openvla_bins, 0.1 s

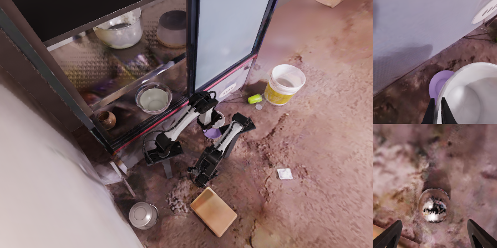R 86 377 1425, -31 38 87, 34 -81 47, 89. L 143 -41 1444, 3 -25 97, 99 -12 -7, 9. Camera 1488, 0 -51 -86

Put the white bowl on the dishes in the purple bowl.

128 128 128 128 128 128 244 130 131 135 128 127 130 0
